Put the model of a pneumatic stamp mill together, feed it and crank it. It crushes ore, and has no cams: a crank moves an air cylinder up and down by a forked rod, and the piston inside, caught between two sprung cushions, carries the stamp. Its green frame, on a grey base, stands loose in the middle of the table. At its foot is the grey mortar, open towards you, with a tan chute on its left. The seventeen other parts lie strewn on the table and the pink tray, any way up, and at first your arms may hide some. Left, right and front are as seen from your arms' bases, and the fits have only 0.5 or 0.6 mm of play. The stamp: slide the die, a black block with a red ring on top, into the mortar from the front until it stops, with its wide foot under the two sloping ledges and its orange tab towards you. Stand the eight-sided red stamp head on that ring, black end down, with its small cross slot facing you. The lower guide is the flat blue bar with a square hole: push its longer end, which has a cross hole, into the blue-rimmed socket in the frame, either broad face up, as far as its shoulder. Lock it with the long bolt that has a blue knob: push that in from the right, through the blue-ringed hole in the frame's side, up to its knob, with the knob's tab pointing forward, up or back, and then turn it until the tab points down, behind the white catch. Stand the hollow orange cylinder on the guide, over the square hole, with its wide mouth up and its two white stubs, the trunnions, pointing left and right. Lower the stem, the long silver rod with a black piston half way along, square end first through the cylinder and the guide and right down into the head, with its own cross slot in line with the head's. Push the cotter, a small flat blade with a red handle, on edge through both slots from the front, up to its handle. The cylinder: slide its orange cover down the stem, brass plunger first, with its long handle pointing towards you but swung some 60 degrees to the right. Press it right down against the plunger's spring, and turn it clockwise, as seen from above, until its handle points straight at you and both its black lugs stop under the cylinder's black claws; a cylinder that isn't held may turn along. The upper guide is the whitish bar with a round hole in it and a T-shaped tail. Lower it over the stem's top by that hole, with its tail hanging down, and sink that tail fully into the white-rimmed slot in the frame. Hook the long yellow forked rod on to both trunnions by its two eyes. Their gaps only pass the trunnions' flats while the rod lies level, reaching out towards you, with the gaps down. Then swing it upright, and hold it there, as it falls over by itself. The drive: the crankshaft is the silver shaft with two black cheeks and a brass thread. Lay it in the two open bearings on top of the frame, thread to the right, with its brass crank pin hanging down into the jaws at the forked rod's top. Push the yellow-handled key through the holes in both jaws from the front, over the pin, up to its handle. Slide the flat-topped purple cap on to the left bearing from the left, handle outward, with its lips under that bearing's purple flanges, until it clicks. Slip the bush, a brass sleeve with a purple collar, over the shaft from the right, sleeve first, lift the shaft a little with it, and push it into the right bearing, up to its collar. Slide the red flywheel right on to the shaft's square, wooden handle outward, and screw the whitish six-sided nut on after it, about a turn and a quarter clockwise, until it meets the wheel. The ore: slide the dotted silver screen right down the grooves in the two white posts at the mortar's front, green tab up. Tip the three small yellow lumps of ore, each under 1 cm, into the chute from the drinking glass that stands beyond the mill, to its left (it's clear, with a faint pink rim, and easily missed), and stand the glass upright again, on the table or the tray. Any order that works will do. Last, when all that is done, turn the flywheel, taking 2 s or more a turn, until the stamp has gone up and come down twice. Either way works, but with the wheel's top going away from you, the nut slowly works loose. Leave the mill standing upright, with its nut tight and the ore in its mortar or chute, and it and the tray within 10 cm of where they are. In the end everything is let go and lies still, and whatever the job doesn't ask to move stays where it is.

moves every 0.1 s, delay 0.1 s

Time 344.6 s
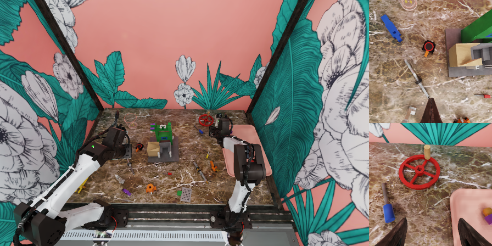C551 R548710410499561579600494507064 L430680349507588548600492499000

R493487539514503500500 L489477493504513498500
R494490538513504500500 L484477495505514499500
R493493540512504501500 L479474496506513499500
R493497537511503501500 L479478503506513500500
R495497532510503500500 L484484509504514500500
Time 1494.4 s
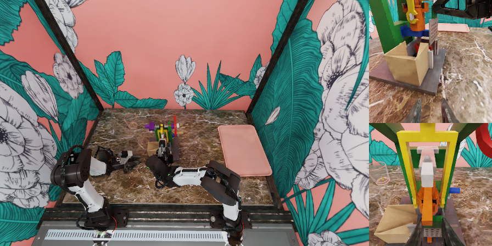C551 R470692363499526597600494503023 L438713348592524532533501406028

R496504499498497500490 L501500491
R496505498498497499490 L501500491
R496505498498497499490 L501500491
R496505499498497499490 L501500491
R496505499498497499490 L501500491
R496505499498497499490 L502500491
R496504498498497500490 L502500491
R496504498498497500490 L501500491
R497504499498498500490 L501500491
R498503499 L501500491
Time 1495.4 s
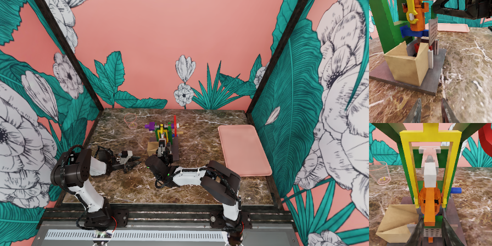C551 R469692363498526597600495504023 L438713348592524532533501406028

R498503499 L502500491
R498503499 L501500491
R498504499 L501500491
R498504499 L501500491
R498504498 L501500491
R498504498 L501500491
R498504499 L502500491
R498504499 L502500491
R498504499 L501500491
R498504498 L501500491
R498504498 L501500491
R499503499 L502500491
R499503499 L501500491
R499503499 L501500491
R499503499 L501500491
R499502499 L502500491
R499502499 L501500491
R499502499 L501500491
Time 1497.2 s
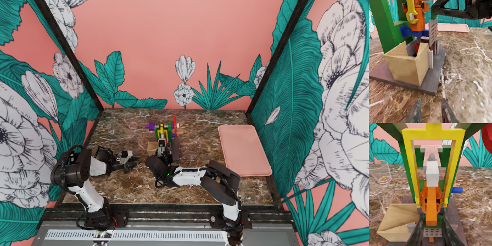C551 R469692363497527596600494505023 L438713348592524532533501406028

R499502499 L501500491
L502500491
L502500491
L501500491
L501500491
L501500491
L501500491
L501500491
L501500491
R500502500 L502500491
R500504499 L502500491
R500506499 L501500491
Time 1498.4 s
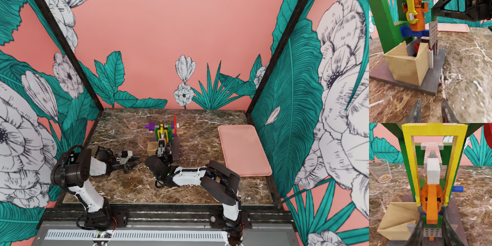C551 R469693363497528596600494505024 L438713348592524532533501406028

R500507499 L501500491
R500506499 L501500491
R500506499 L502500491
R500504499 L501500491
R501503499 L501500491
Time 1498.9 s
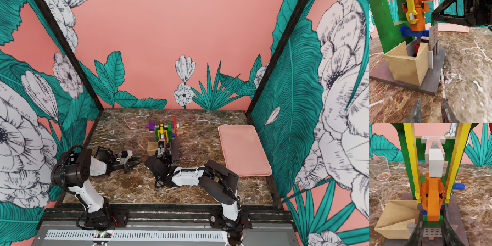C551 R469695363497528596600493505023 L438713348592524532533501406028

R501503499 L501500491
R500503499 L501500491
R500503499 L501500491
R500503499 L502500491
R501503499 L502500491
R501503499 L501500491
R501503499 L501500491
R500503499 L501500491
R500503499 L502500491
R500502499 L501500491
R500502499 L501500491
R500505499 L501500491
R500508499 L502500491
R500512499 L502500491
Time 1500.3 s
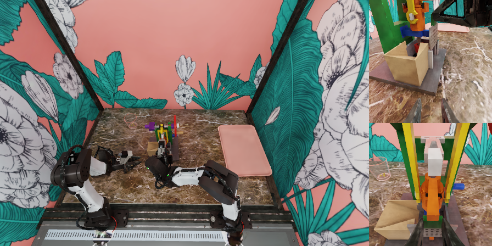C551 R469695363497528596600494505023 L438713348592524532533501406028

R500515499 L501500491
R500518500 L501500491
R499521500 L501500491
R499525500 L501500491
R499528500497498499490 L501500491
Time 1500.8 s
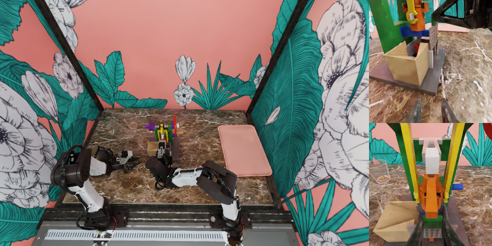C551 R469695363498524597600495503023 L438713348592524532533501406028

R499531499496497499490 L501500491
R499533499495496498490 L501500491
R498533498494496497490 L502500491
R498536498494495496490 L502500491
R497539498493495495490 L502500491
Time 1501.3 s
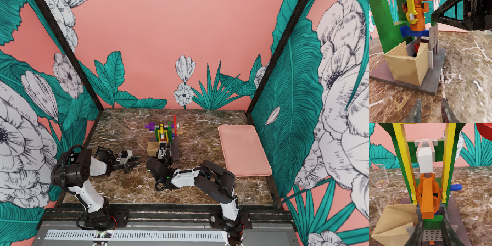C551 R470695363500521598600498500023 L438713348592524532533501406028

R497540498493494495490 L501500491
R497541497492494494490 L501500491
R496543497491493494490 L501500491
R496543496491492493490 L501500491
R496543496490492493490 L501500491
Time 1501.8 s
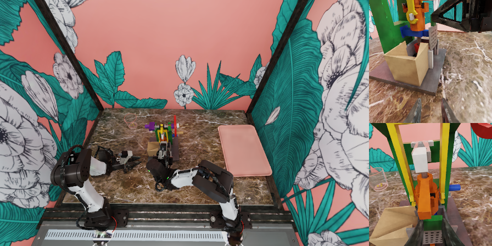C551 R470695364502519598600501497023 L438713348592524532533501406028

R496543496490492492490 L501499493
R495542496490491492490 L501498494
R495542496490491492490 L501498494
R495542496490491491490 L501498494
R495542496489491491490 L501498494
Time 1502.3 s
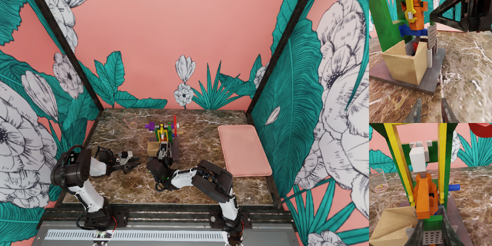C551 R470695364503518598600502497023 L438714348592524532533500406028

R495542496489491491490 L501498494
R495542496489491491490 L501498494
R495542496489491491490 L501498496
R495542496489491491490 L500499497
R495542496489491491490
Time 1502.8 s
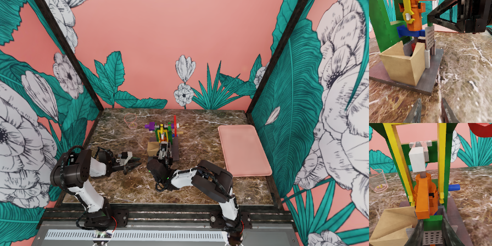C551 R470695364503518598600502497023 L438713347592523532533499405028

R495542496489491491490
R500500500500500500490
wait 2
R499502500
R499502500
R499502500
